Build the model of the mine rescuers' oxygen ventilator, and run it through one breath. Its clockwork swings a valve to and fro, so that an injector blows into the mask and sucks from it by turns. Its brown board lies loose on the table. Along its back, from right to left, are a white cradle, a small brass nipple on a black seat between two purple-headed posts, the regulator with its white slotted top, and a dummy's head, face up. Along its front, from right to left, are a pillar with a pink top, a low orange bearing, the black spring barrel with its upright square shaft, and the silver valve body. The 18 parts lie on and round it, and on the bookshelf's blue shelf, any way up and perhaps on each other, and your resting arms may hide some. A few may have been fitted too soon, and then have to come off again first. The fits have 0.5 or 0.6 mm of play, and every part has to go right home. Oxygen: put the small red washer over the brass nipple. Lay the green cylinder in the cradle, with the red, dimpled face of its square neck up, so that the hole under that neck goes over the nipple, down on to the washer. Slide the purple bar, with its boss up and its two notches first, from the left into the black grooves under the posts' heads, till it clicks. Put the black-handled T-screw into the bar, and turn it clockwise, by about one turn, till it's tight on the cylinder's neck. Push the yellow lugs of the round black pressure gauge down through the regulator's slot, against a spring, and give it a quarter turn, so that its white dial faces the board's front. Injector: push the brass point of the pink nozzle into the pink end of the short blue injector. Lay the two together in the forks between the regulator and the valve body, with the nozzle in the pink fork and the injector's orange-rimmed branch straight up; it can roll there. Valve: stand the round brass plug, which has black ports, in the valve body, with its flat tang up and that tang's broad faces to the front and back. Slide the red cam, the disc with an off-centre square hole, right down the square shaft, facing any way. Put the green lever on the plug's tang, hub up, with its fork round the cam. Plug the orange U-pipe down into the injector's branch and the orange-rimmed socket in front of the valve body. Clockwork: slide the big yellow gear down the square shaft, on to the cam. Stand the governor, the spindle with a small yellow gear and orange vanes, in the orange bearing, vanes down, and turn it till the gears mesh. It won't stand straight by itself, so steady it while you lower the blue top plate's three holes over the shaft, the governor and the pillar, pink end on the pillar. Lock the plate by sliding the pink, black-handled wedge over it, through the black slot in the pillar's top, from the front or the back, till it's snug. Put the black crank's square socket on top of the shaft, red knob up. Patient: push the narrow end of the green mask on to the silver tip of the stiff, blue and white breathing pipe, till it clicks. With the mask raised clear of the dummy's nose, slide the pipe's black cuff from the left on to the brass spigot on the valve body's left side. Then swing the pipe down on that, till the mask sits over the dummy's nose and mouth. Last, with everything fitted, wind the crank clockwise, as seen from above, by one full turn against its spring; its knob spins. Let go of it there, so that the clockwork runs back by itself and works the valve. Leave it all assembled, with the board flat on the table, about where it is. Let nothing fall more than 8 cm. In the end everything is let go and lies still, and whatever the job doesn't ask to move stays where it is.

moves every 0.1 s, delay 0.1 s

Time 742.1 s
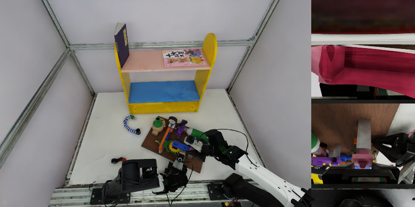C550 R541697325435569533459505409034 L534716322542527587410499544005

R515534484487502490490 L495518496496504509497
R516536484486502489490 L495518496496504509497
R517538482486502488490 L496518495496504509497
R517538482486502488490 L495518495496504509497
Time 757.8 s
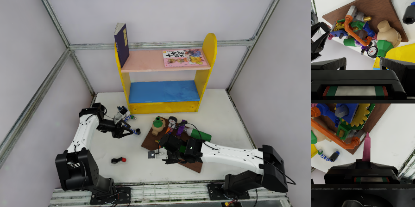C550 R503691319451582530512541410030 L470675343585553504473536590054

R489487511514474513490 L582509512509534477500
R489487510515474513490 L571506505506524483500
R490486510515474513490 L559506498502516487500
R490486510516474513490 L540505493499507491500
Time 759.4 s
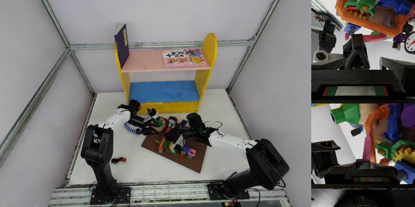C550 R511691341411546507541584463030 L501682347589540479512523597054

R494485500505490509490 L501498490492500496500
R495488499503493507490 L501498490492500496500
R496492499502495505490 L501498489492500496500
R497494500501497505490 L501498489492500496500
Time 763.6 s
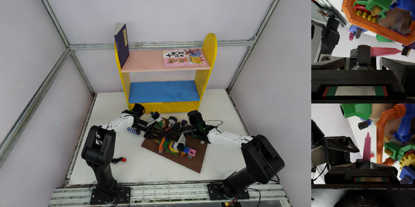C550 R510687341408538500536589471029 L507685342591534476513531594054

L509498489494501496500
L506498489493501496500
L503496490494501497500
L501495491494501497500
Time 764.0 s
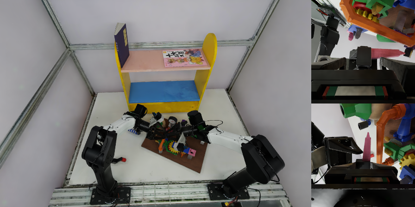C550 R510687341408538500536589471029 L509686342591534476514531594054

L500496490494501497500
L500496490494501497500
L500496490494501497500
L500496489494501497500
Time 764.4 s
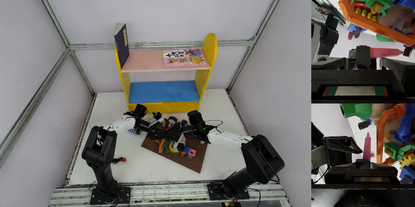C550 R510687341408538500536589471029 L510686342591533476513531594054

L500496489494501497500
L499496489494501497500
L499497489494502497500
L499497488494502497500
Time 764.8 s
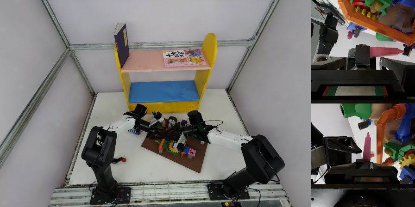C550 R510687341408538500536589471029 L510685342591533477513531594054

L499497488494502497500
L499497488494502497500
L499497488494502497500
L499497488494502497500
L499497488494502497500
L499497488494502497500
L499498489494501498500
L500498492496501498500
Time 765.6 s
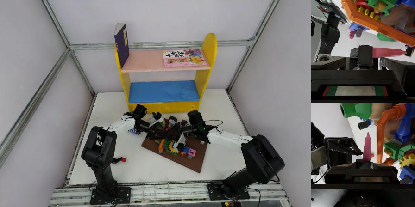C550 R510687341408538500536588471029 L509685341592531475514533593054

L500498495
L501499498
hold
hold
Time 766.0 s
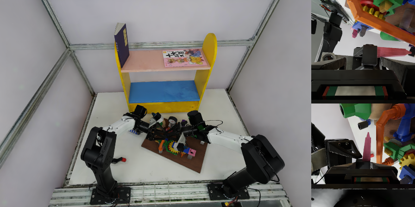C550 R510687341408538500536588471029 L509685340592530474515534593054

hold
L501502501500500502500
L501504504501499503500
L501505505502499503500
L501505506503499504500
L501506507503499504500
L501505507503499504460
L501505506503499504460
L501505505502499504475
R501502505501503498490 L501504503500500503489
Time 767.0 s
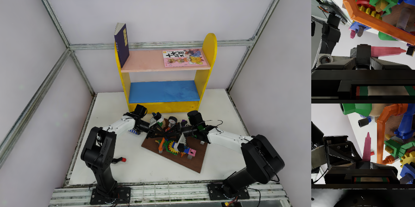C550 R510686340407537498536589471029 L510685341592532475514532594023

R501502505501503498490 L501504503500500503489
R501502504501502499490 L501504503500500503489
R501501504 L501504503
R501502504 L501505503
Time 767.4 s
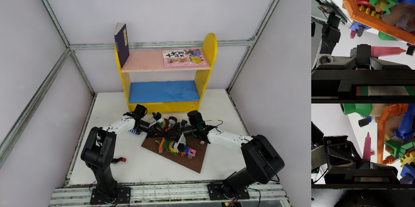C550 R510686340407537498536589471029 L509685341592532475514531594023

R501502504501503498490 L501505504501500502490
R501502504501503498490 L501505504
R501502504501503498490 L501505504
R501502504 L502505505
R501502504 L502505505
R501502504 L501505504
R501502503 L501505504
R501502503 L501505504
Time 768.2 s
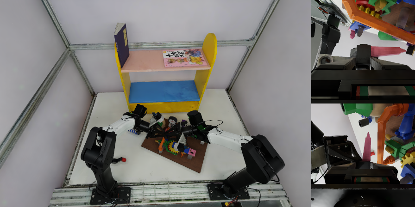C550 R510686340407537498536589471029 L509685341591532475515530594022

R501502503 L502505504
R501502503 L502505504
R501502503 L501505504
R501502503 L501505504
R501502503 L501505504
R501502503 L501505504
R501502503 L502505504
R501502503 L502505504
R501502502 L501505503
R501501502 L501505503
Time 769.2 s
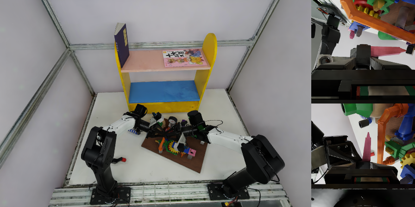C550 R510686340407537499536589472029 L510685341591532475515529594022

R501501502 L501504503
R501501502499501499514 L501504503
R501501501499501499514 L501504503
R501501500499501500510 L501504503
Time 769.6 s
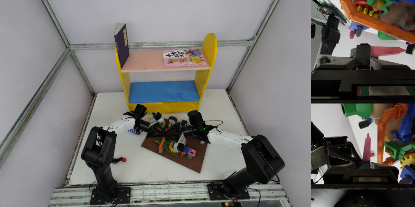C550 R510687341408539501537588471042 L510685342591533476514528595022

R499497499 L501504500
R499497497499498502500 L501503499
R499496496500497502500 L501502498
R499495496500497503500 L501502498
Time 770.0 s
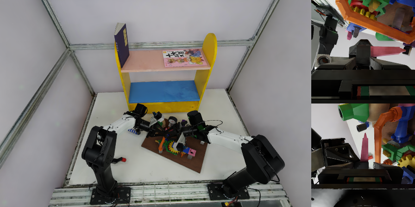C550 R510688341408540502538588470042 L510685343591534477514529595022

R499495496500497503500 L501502497
R504493496500497503500 L501501497
R510491496500497503500 L501502497
R523486495500496503500 L501501498
R534481495499496503500 L500501498
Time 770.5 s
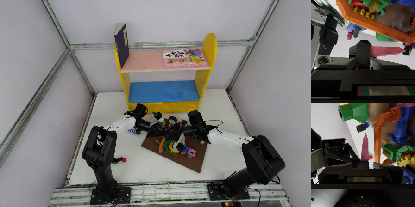C550 R513687343409541504538588470042 L510686343591534476514529595022

R539481492494502502500 L500501498
R536481482489505501500
R537483475478514500500
R543490474468523498500
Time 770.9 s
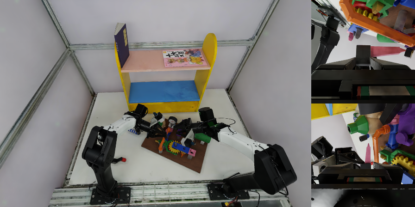C550 R526679346412543518535587464042 L510686342591535475514531594022

R547498474460531498500
R547504475456535498500
R545508475455538500500 L503489493502501502490
R543508476455540502500 L506477486504502505490
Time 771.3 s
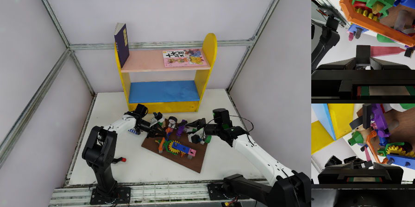C550 R542676343424555536517570430042 L510686342591535475514531594022

R542504478458542504500 L518470462511507513490
R542499480461543505500 L527464445519511519490
R542499480464544506500 L534473431526515521490
R541500479466545507500 L533488430527515522490
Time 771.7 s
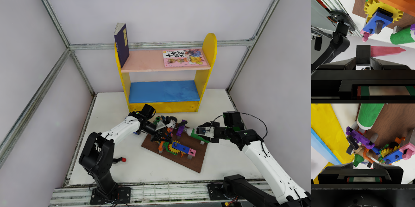C550 R558675341445569548478543413042 L520676324581548467526521594022

R541501478469547509500 L532510437526513520490
R541500479471548509500 L533521444526512517490
R542500480474549510500 L531533468521508511490
R541499481477550510500 L530542489517505505490
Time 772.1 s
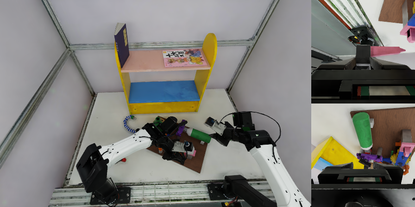C550 R575673338470580553434523429042 L533681298562568461546508588022

R542500480480550510500 L521541512511499502490
R542500481483551510500 L513538521508497501490
R545500482486552510500 L508518518507497499490
R546500483488552510500 L507503515507498497490
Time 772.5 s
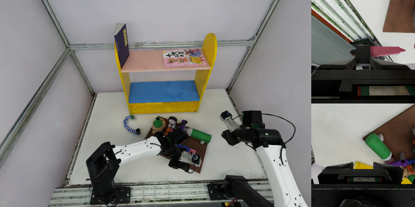C550 R592671334497586550405513473042 L537693298559572464547506588022

R552500482492552509500 L504499513506498497490
R557499483494551509500 L503500511505498498490
R553501485497542508500 L502501511505498498490
R544502489500532507500 L501501510505498499490
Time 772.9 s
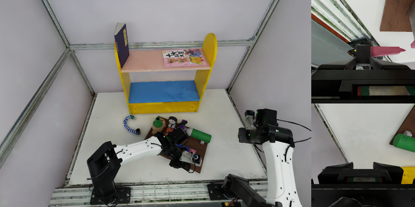C550 R614670329522590538405510530042 L538692299560572465547504588022

R521503495501517507500 L501501510505498499490
R503501502503506506500 L500502510505498499490
R493500507504499506500 L500502510505498499490
R490501508504496506500 L500502509504498499490
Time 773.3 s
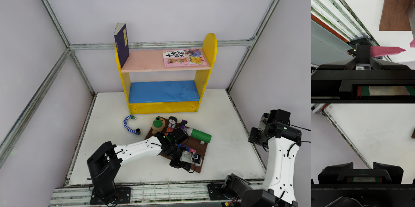C550 R622671325528590532412510547042 L538692299560572465547504588021

R490501508504496506500 L500502509504498500490
R489501509504495506500 L500501509504498500490
R489501509504495506500 L500501509504498500490
R489501509504495506500 L500501509504498500490
R489501509504495506500 L500501509504498500490
R489501509504495506500 L500501509504498500490
R490501508503496506500 L500501508504498499490
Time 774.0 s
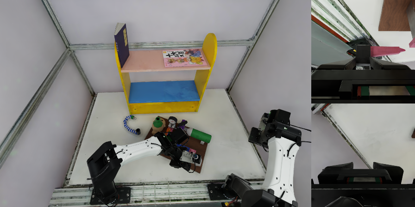C550 R622671325527590533412510547042 L538693300560572466547503588021

R492501507503496505500 L500500506503499499490
R494501505502497504500 L501500504
R495500505502497503500
R495500504502498503500
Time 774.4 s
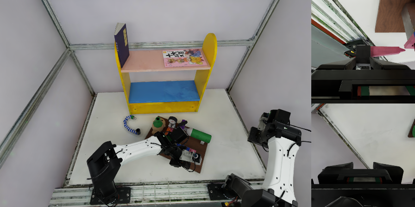C550 R621671326525591534411507546042 L538693301561573468545502589021

R495500504501498502500
R496500504501498502500
R496500503501498502500
R497500503501498502500
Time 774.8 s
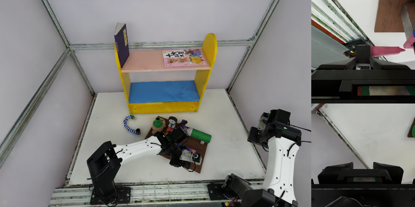C550 R620671326525591534411507546042 L538693302561573468545501589021

R497500503501498502500
R496500503501498502500
R496500503501498502500
R496500503501498502500
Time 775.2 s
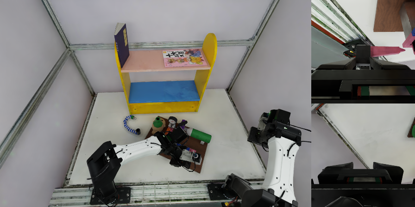C550 R620671326525591534411507546042 L538693302561573468546500589021

R496500503501498502500
R497500503501498502500
R497500503501498502500
R496500503501498502500 L498503501500499501490
R496500503501498502500 L498505502
R496500503501498502500 L498506503501498502490
R496500503501498502500 L500504505
R496500503501498502500 L503502507
R497500503501498502500 L504501508
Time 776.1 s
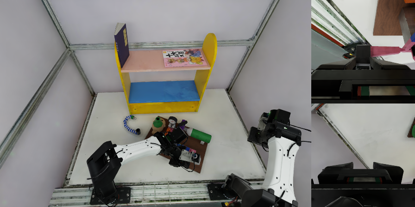C550 R620671326525591534411507546042 L537694303560574470544500590021

R496500503501498502500 L504500507
R496500503501498502500 L505497505
R496500503501498502500 L505495503
R496500503501498502500 L505494502
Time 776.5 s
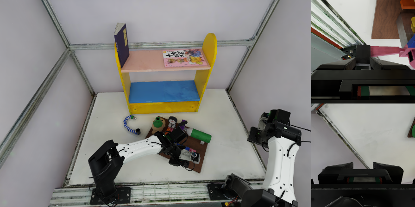C550 R620671326525591534411507546042 L537696304560574470544501590021

R496500503501498502500 L505495502
R497500503 L505495502
R497500502 L505495502
R498500502 L505495502
L505494502
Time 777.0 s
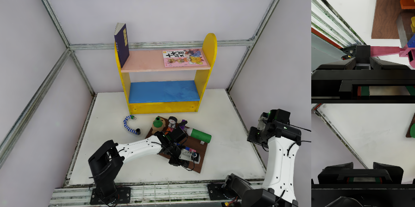C550 R620671327523591535411505545042 L537696304560574470544501590021

L505495502
L504495502
L504495502
L504495502
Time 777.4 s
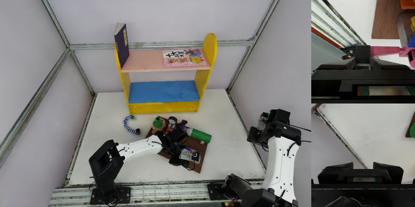C550 R620671327523591535411505544042 L537696304559575469544502590021

L504495502
L504495502
L504496502
L504496502
L504497502
L504497502
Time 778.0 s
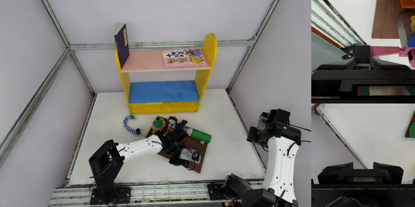C550 R620671327522591535410505544042 L537695304559575469544502590021

L504497502
L504497502
L504497502
L504497502
L504497502
L504498502
L503498502
L503498502
L503498502
L503498502
L503498502
L503498502
L503498502
L505498503502501497490
L506497504503501496490
L506497504503501496490
L503499503
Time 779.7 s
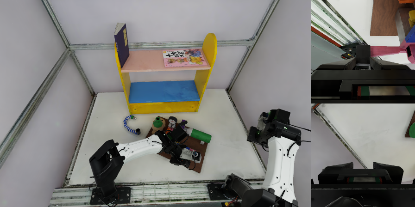C550 R620671327522591535410505544042 L540693305562573471545497589021

L497504498
L496504497
L496504497
L496504497
L496504497
L496504497
L496504497
L496504497
L496504497
L497503497
L497504497
L497504497
L497504497
L497503496498500502490
L497503497498500502490
L497503496498500502490
L497503496
L497503497498500502490
L497504497498500502490
L497503496
L497503496498500502490
L497503496498500502490
L497503497498500502490
L497503496498500502490
L497503496498500502490
L497503497498500502490
L497503497498500502490
L497503496498500502490
L496505497497500503490
L496506498496500504490
L495507499495500505490
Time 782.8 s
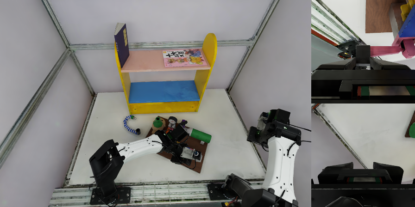C550 R620671327522591535410505544042 L540694306562573472545496589021

L495507499494500505490
L495503499495499505490
L495503498496499505490
L494504497497499505490
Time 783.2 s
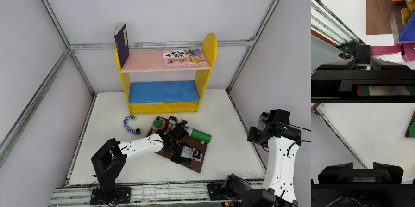C550 R620671327522591535410505544042 L540695306562573470545499589021

L494504497497499504490
L494504497497499504490
L494504497497499504490
L494504497497499504490
L494504497497499504490
L495504497497499504490
L495504497497499504490
L495504497498499504490
L495503498498499504490
L495504498498499504490
L495504498498499504490
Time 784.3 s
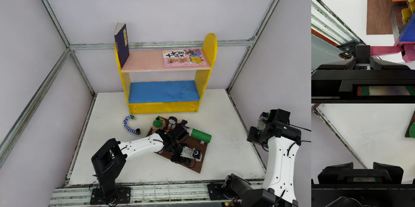C550 R620671327522591535410505544042 L540694306561573469546499589021

L496504498498499504490
L496504498498499504490
L496504498498499504490
L496504498498499503490
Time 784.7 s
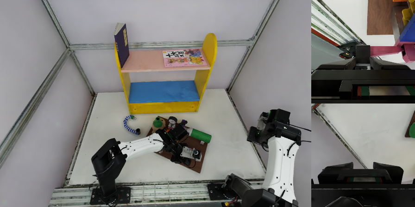C550 R620671327522591535410505544042 L540694306561573469546500589021

L496504498498499503490
L497504498498499503490
L497504498498499503490
L496504499498499503490
L497504498498499503490
L497504498498499503490
L497504498498499503490
L497504499498499503490
L497504499498499503490
L497504499499499503490
L497504498
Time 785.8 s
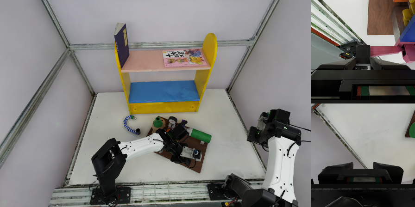C550 R620671327522591535410505544042 L539694306561573469546500589022

L497504499
L498504500
L498504501500499503490
L499504502500499503490
L499505504500499503490
L500505506500499503490
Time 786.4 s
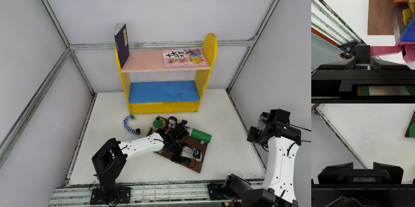C550 R620671327522591535410505544042 L540694306560573468545501589022

L502505509
L502505509
L501505510
L502506511
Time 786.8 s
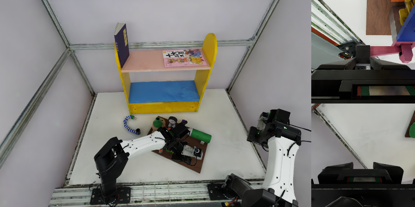C550 R620671327522591535410505544042 L540694307559574467545503589022

L502506511
L503506512
L505506515503499501490
L505507516504498500490
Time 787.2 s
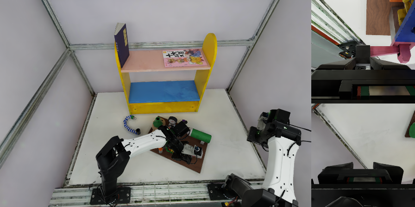C550 R620671327522591535410505544042 L541694308558573465546506589022

L507507518505498500490
L508507520506498499490
L508507521506498500490
L509507522508498499490
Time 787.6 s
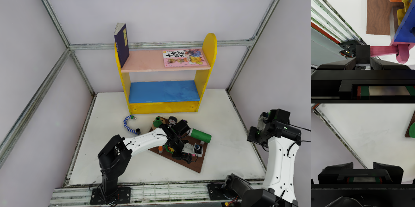C550 R620671327522591535410505544042 L541693309558572463545509589022

L510506524510498498490
L510506525511497497490
L511505527513497496490
L512505530514496496490
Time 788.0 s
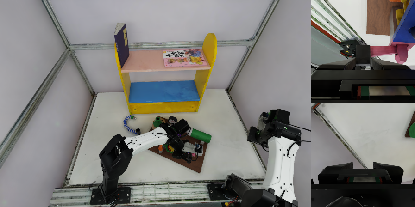C550 R620671327522591535410505544042 L541693309557573462546510588022

L512504531514496495490
L513503534515496495490
L514502537517495494490
L515502538517495494490
L516501541518494493490
L517500543519494493490
L517499545520494492490
L517500544523493491490
L517500544526493490490
L517500544523493491490
L500500500500500500490
L500500500500500500490
hold
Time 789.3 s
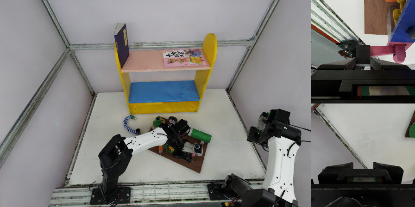C550 R620671327522591535410505544042 L541693310559572464546508589022

L500500502
L501500505502499499490
L502500507504499499490
L503499509505498498490
L504498512507498498490
L505498514508497497490
L506497517509497496490
L507497519510496496490
L508496521512496495490
L509496524513495494490
L510495526514495494490
L511494528515495493490
L511493530517494492490
L512493532518494492490
L513492534519493492490
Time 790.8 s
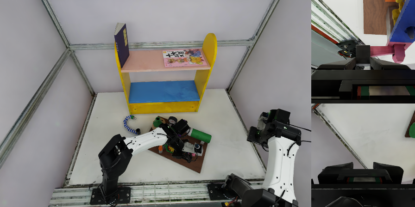C550 R620671327522591535410505544042 L541694310559572464545507589022

L514491536520493492490
L514491538521493491490
L515490540522492491490
L515489542522492490490
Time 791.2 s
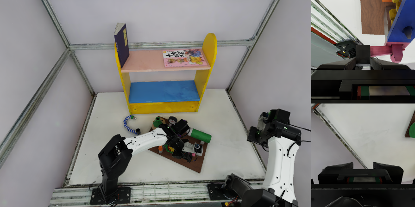C550 R620671327522591535410505544042 L542694311560572466545505589022

L515489540522492491490
L514489539521492491490
L514488538520492491490
L513488538520492491490
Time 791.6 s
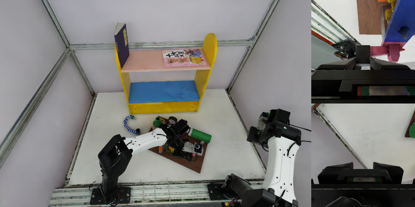C550 R620671327522591535410505544042 L542694312561572467545503589022

L513488538520492492490
L513488537520493492490
L513488537520493492490
L513488538520492492490
L513489537518493493490
L513490537517494493490
L513491536516494494490
L513492536514495495490
L513492536514495495490
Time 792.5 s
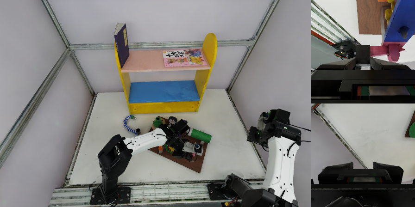C550 R620671327522591535410505544042 L542694312561572467545503589022

L513493535515495495490
L513493535515495494490
L513493535515495493490
L513493535515495493490
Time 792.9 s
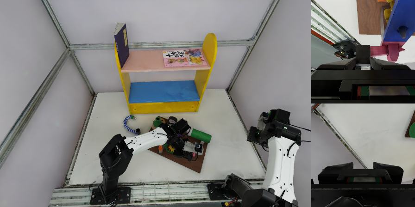C550 R620671327522591535410505544042 L543694312560573467545503589021

L513493535515495493490
L513493535515495493490
L513493535516495493490
L513493536516495493490
L514492538517494492490
L514491540518494492490
L515490541519493491490
L515489543520493491490
L516489544521493490490
L516489544521493490490
L516489544521493490490
L516489544521493490490
L516489544521493490490
L516489543521493491490
L516489543521493491490
L516489543520493490490
L515489543520493490490
L515488543521492490490
L514488542522492489490
L515488542519493491490
L515487542516493492490
L514487541512494494490
L514487541509494496490
